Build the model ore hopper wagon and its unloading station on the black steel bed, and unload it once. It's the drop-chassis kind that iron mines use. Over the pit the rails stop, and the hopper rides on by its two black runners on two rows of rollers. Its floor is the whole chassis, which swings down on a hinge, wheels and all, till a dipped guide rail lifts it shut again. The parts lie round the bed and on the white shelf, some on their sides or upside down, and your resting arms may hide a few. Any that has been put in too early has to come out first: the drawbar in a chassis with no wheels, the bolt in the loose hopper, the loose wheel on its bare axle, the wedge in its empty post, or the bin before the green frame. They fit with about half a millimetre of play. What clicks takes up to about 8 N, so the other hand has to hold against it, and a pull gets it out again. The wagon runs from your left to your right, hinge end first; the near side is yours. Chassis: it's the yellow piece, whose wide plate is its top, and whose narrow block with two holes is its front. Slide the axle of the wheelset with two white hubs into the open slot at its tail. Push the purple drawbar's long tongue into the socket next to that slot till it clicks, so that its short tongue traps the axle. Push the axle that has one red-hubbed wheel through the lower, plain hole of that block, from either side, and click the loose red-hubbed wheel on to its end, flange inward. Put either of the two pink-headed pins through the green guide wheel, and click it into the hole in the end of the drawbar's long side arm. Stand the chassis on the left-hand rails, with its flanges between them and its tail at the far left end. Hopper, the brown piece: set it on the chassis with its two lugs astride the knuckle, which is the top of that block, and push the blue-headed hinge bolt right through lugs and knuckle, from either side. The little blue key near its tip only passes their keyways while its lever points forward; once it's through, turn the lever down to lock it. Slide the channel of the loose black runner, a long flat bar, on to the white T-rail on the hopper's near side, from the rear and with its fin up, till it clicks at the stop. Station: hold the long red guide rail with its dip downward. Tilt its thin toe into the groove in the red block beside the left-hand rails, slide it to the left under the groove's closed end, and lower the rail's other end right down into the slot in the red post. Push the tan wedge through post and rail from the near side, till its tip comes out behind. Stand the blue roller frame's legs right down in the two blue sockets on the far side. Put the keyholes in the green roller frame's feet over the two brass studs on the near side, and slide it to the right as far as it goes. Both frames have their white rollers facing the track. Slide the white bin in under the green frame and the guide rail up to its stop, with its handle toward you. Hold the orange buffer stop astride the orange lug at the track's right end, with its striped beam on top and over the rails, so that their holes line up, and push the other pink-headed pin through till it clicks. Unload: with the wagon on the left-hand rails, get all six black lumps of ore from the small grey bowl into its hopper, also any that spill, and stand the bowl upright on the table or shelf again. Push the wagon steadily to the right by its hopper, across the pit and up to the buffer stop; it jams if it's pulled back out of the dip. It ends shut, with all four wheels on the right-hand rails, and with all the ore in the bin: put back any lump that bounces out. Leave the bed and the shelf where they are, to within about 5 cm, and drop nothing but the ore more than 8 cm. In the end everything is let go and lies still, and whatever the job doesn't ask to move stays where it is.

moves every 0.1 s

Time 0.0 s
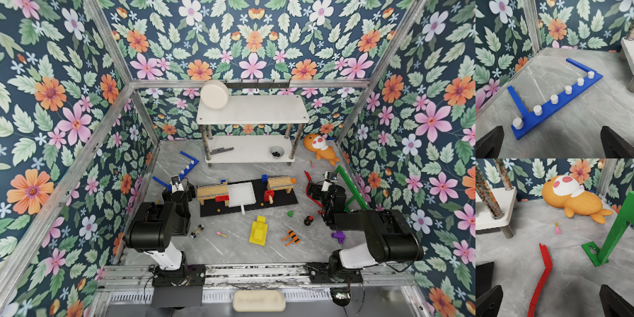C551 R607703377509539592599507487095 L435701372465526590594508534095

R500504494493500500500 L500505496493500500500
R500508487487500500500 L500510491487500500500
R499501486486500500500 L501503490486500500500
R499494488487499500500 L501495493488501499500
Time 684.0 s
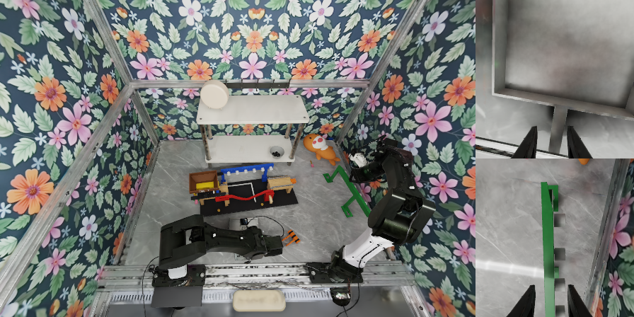C551 R637686370495596526599501517032 L515719305488596524599509514031

R497514499 L516470515507518494500
R496513500 L507474517509523499500
R496514500 L503477518509525502500
R496514500 L500479518510527503500
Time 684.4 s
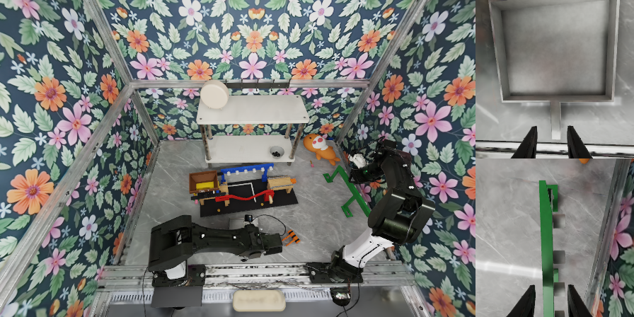C551 R638688370495596526599501517032 L515713307493595529599510494031

R495515500 L498481518510527504500
R495515500 L498481518511528505500
R495515501 L499480519511528505500
R495515501 L499480519511527505500
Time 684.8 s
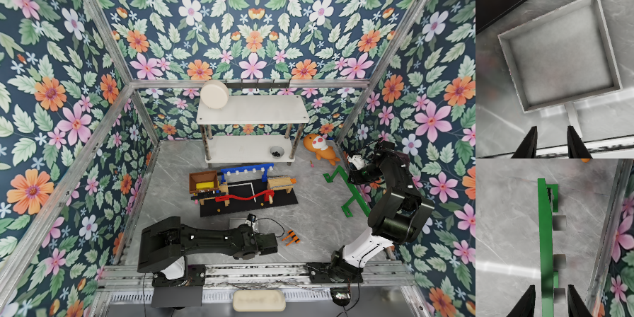C551 R638690371495596526598501517032 L511709308494593536593518469031

R495515501 L498480518511526506500
R495515500 L498480518511525506500
R495515500 L498481518511524506500
R495513499 L497481518511524506500
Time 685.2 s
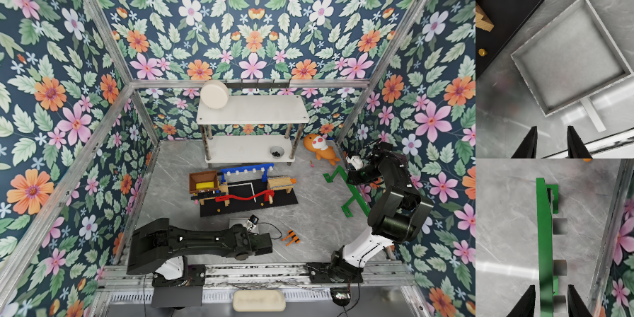C551 R637692372495596527598501518032 L507706310494591542580529448031

R495511499 L497481518511523506500
R496509498 L497481518512523507500
R496509498 L498481518512523507500
R495509497 L498481518512522508500
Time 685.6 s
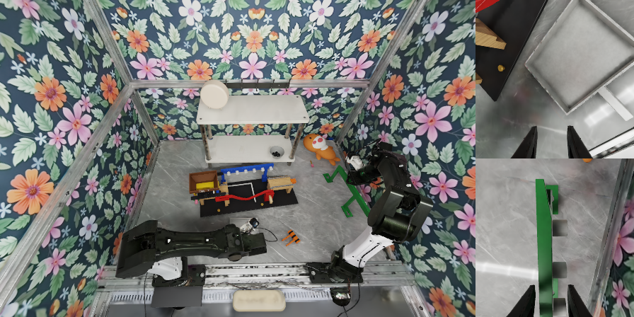C551 R637692372495596527598500518032 L503703312495588548563540433031

R495509497 L498481517512522508500
R496507497 L498481517512522508500
R498504498 L497481517512522509500
L497481517512521509500
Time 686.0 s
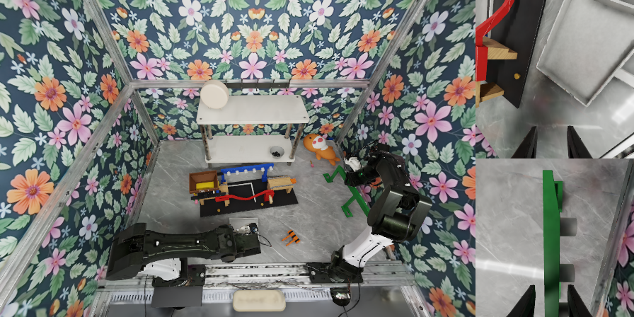C551 R636694371494597525598502519032 L498701313496584554541550424031

L498481517512520509500
L497482516512520510500
L497482516512520510500
L497482516512519511500
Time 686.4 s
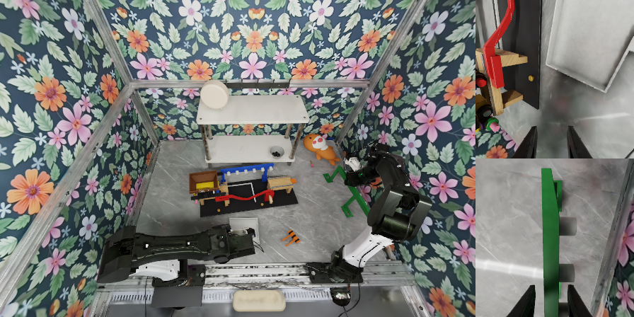C551 R636694371494597525598501518032 L493699315496580559517559421031

L497482516513519511500
L497482515513519511500
L496483515513518511500
L496482514512518512500
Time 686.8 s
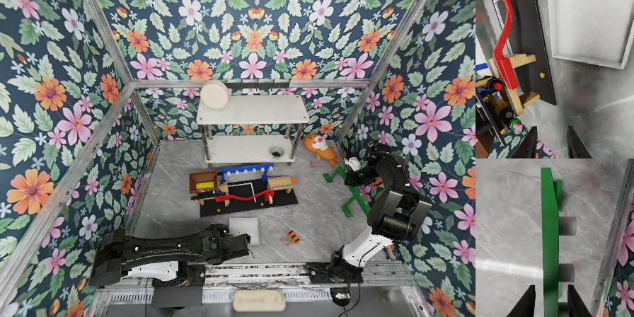C551 R636694371494597525598501518032 L488697317496576565492565424031

L497482514512518512500
L497483514512517513500
L497483514512516512500
L501485512511511508500
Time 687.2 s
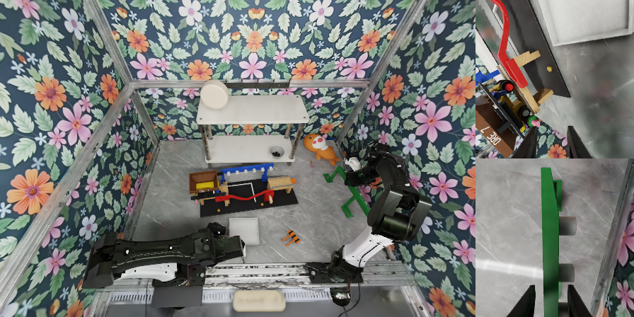C551 R636694371494597525598501518032 L484695318495571570468565431031

L502485512510510506500
L503485511510509505500
L502486511510509505500
L504486510509507502500
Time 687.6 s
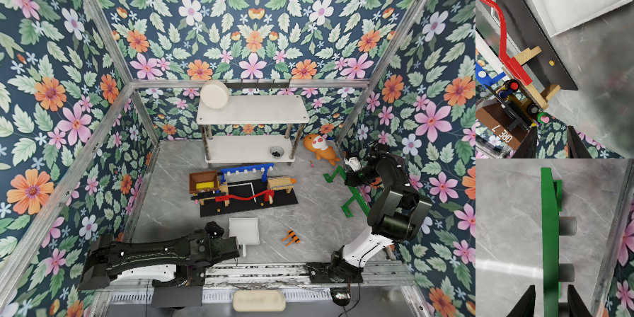C551 R636694371494597525598501518032 L481694319495568573454563438031

L504488509508505500500
L504489507507505498500
L505490507506503497500
L507489507506501495500
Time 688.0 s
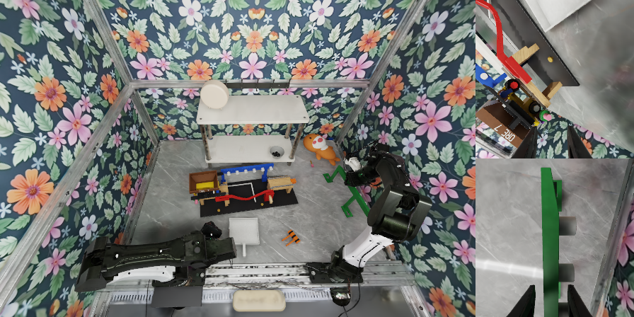C551 R636694371494597525598501518032 L479695319496567574447561441031

L510489508506500494500
L510489508506499494500
L510489508505499493500
L511489508505499493500
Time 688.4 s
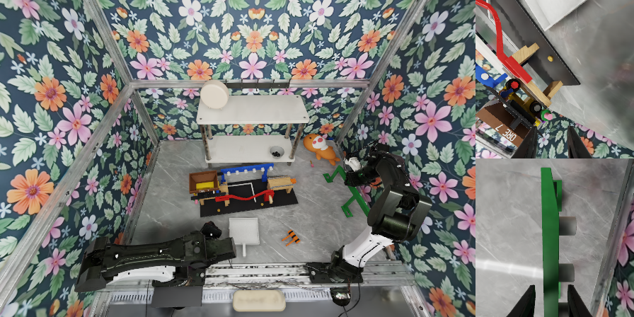C551 R636694371494597525598501518032 L479694319495566575447561442031

L511489507505499493500
L510491505504500494500
L508492503503500495500
L506495502501500496500
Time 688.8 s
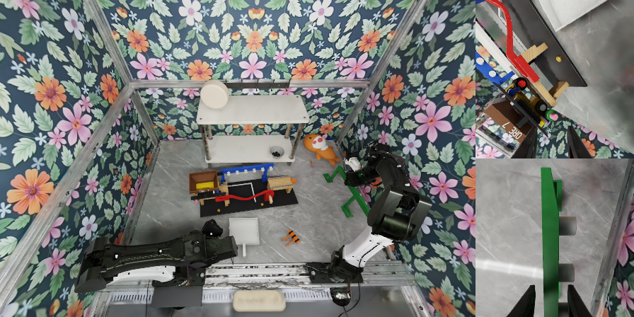C551 R636694371494597525598501518032 L481693321498564577449566444031

L504496501
L503497500
L502497500
L501498500
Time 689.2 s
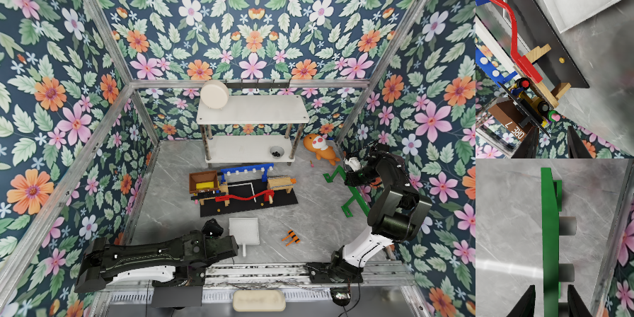C551 R636694371494597525598501518032 L481692321499563577450567445031

hold
hold
hold
hold
R500500500500500499468
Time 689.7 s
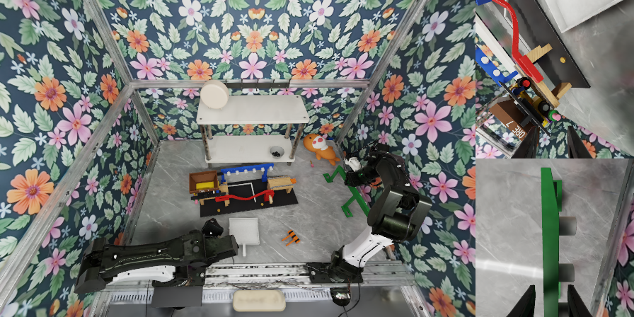C551 R636694371494597525598501518023 L481692321499563577451567444031

R500500500500500499468
R500500500500500499487
R500500500500500499490
R500500500500500499490
R500500500500500500490
hold
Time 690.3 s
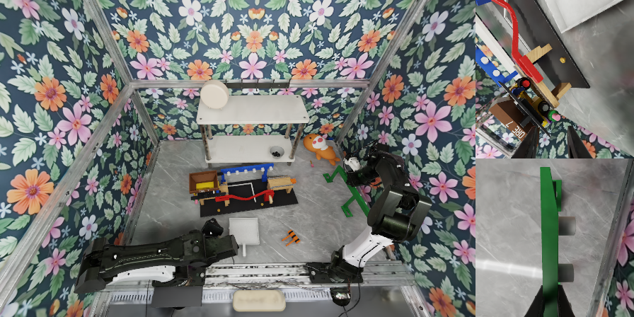C551 R636695371495597525598501518011 L481692321499563577451567444031

hold
hold
R493487491497498503490
R485475483494496505490
R474468480498491505490
